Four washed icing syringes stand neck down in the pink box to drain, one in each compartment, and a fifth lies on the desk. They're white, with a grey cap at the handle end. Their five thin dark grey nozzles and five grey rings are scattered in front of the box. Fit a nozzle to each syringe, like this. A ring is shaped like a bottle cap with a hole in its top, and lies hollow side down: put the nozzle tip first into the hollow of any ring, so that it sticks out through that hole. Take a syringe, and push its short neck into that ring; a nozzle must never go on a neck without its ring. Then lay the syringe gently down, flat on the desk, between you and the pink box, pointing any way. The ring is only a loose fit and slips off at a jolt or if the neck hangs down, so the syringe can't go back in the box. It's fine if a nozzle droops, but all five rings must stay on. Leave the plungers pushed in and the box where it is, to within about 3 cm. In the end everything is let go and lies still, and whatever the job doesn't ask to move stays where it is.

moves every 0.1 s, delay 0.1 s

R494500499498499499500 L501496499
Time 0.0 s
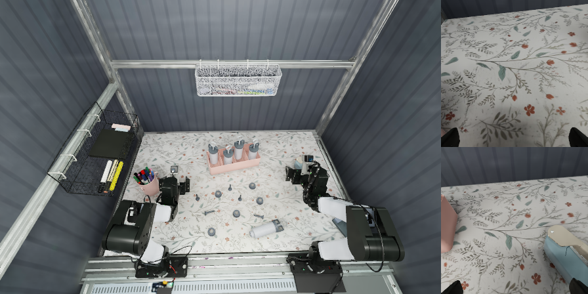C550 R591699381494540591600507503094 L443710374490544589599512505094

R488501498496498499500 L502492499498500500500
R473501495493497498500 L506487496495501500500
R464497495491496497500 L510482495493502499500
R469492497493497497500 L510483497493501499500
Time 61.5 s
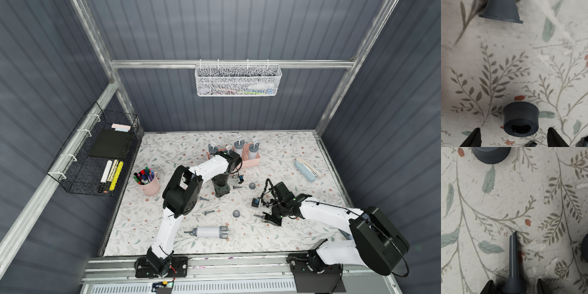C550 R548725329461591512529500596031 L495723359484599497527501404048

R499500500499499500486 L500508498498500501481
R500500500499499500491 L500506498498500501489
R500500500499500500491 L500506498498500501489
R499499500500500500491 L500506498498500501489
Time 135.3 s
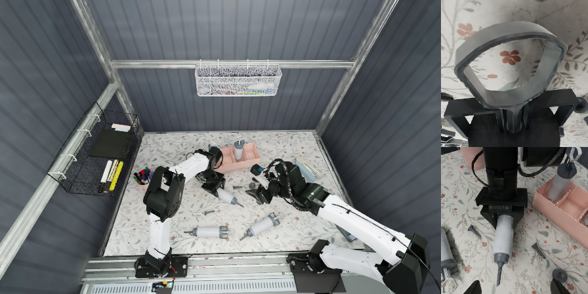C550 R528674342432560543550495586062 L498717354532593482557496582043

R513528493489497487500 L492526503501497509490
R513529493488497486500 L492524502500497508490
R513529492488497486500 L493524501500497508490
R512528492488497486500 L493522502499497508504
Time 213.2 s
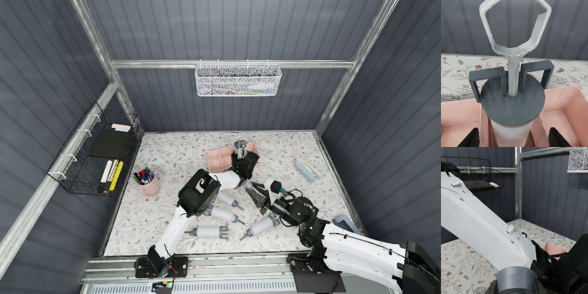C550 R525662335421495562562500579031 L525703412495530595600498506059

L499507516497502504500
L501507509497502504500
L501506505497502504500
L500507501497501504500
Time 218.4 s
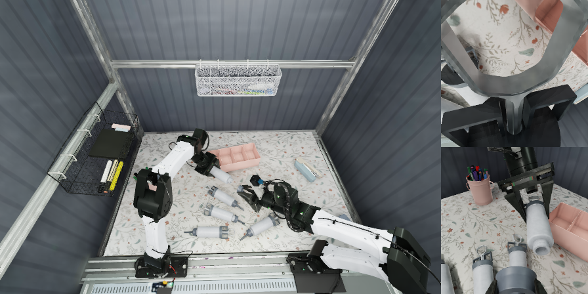C550 R518678339421532552555500584031 L494696370554584498553468578043

R499507501498498497490 L502486469485497485490
R499507500498498497490 L504485470487497486490
R499507501498498497490 L503487469487497486490
R499505500498498498490 L502487475489497490490
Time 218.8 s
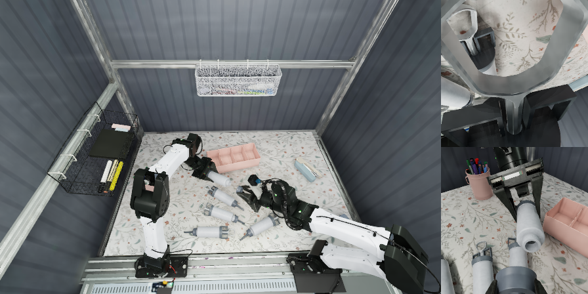C550 R518680340421535550554500584031 L493697364564576490547472584043

R500504500 L505487479492498492490
R500503500 L508486481493498493490
R500503501498499499490 L508489479493498493490
R500503501 L508489480494498493490
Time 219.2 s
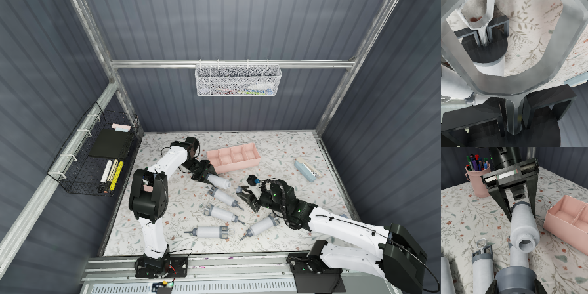C550 R518681340422537550553500585031 L493698361568572486544475586043

R500503501498499498490 L509489481494498494490
R500504501 L509488482495498494490
R500503501 L508487485496499495490
R501503501 L507486486496499495490
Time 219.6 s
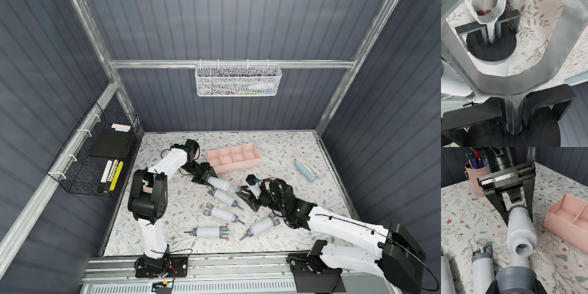C550 R517681340422539549553500585031 L493699359570570485542477588043

R501502500 L507486487497499496490
L506486487497500496490
L506486487497500496490
L506486487497500496490
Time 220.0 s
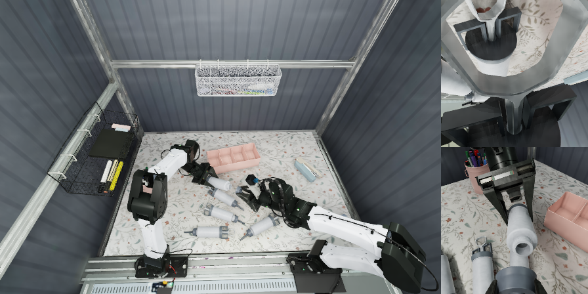C550 R517682340422539549553500585031 L494699359570570485541477588043

L504488487497500497490
L502493490496500498490
L501498494497500499490
L500502497
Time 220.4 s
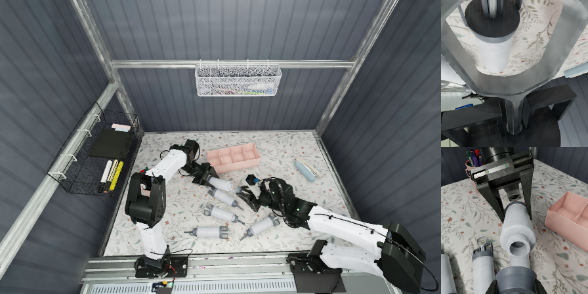C550 R517682340422540548553501585031 L495695356572567485541476588043

L500502499
L500502500
hold
L500502501
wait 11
L501500500
L503498498
L506495496
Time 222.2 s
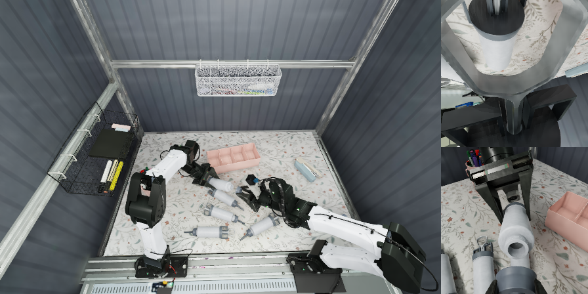C550 R517682340422540548553501585031 L495695355573567483541478589043

L508493494
L509492493
L510491492
L510489492
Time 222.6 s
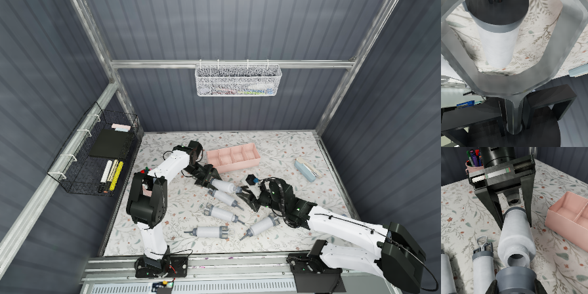C550 R517682340422540548553501585031 L498695353572567481542479588043

L510487493502498500490
L507487495503498500490
L506488497503498499490
L506489496
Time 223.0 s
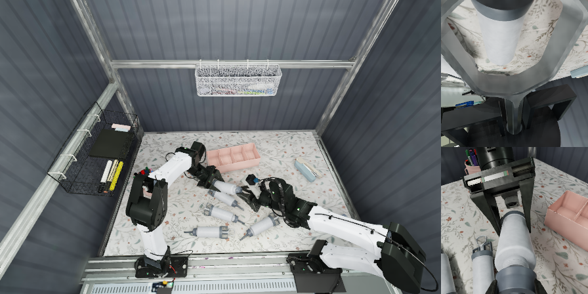C550 R518682340422540548553501585031 L500695352571568482541480589043

L506489496
R498498500 L507490495
R499497500 L508490495502500498490
R499497501 L508491494
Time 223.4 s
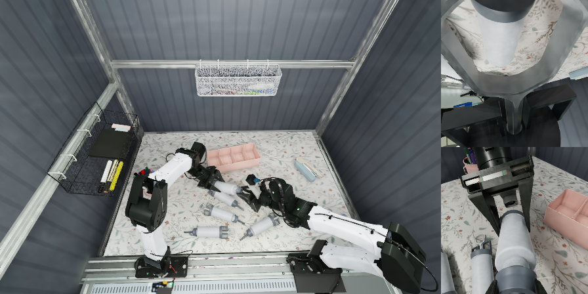C550 R518683340423541548553501585031 L501696352571568483540480589043

R498497501 L509491493502501498490
R498496500 L509491492502501498490
R498496500 L509490492502501497490
R498496500500499500490 L509487492503502498490
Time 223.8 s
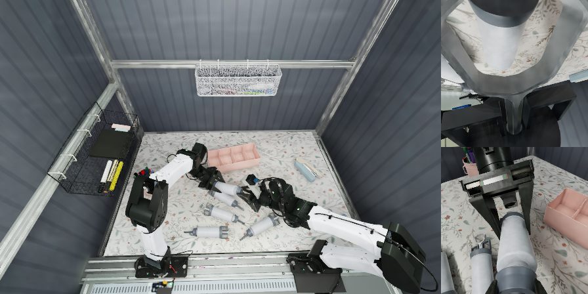C550 R518683340423541548553501585031 L501697352570569483540481590043

R498497500499499498490 L510483492503502498490
R499497500497499495490 L510480492504502499490
R500500499496499493490 L511478492505502500490
R501504498494499492490 L511475492505503500490
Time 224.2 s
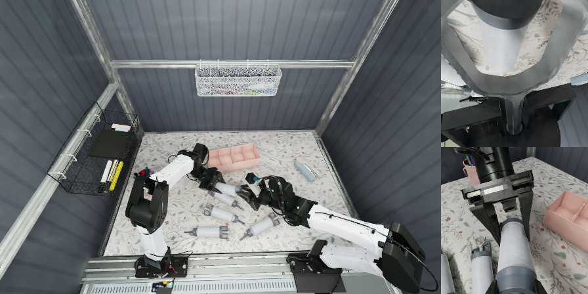C550 R518681341423542548553500585031 L502698351568571484540481590043

R501507498494499491490 L512474492505503500490
R501508498495500492490 L512474492505503499490
R502508498496500494490 L513475492504503497490
R502507498497500496490 L512475492503503495490
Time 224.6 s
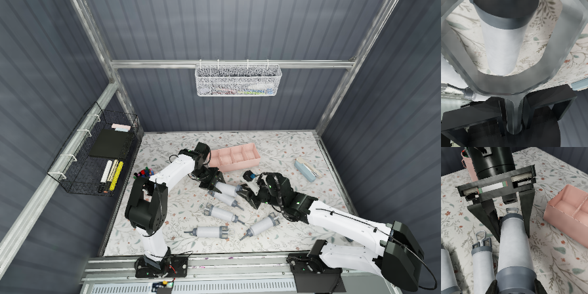C550 R518680341425548546553501585031 L502697351564575486542481589043

R502507497497500496490 L510476495503503495490
R503508496497500496490 L500481502503500496490
R503508497498500496490 L498482503503500496490
R503509497498500496490 L499482503503500496490
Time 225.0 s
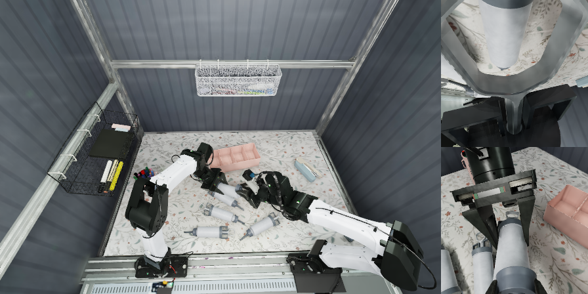C550 R517680341426549546553501585031 L504696349564575484544481588043

R503509497498500497490 L500482503503501496490
R503507498498500497490 L501482503504501496490
R503507498498500497490 L501482504504500495490
R503508498498500498490 L501483504504500495490
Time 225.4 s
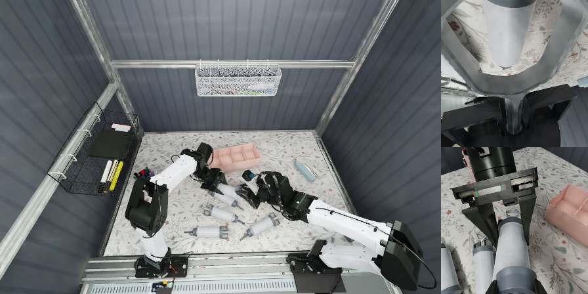C550 R517680341426549545552500585031 L504696349564575483544482588043

R503507498 L501483504504500495490
R503507498 L501483504504500496490
R503507498 L502484504504500496490
R503508498498501497490 L502485503503500496490
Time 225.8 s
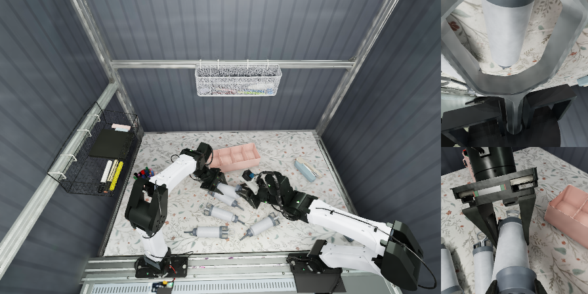C550 R517679341425549545552500585031 L503695349564575484544481587043

R504511497497501497490 L503488502502500496490
R504513497496500496490 L504491501502500497490
R504514496496500496490 L504493500501500497490
R504515496496500496490 L504494500
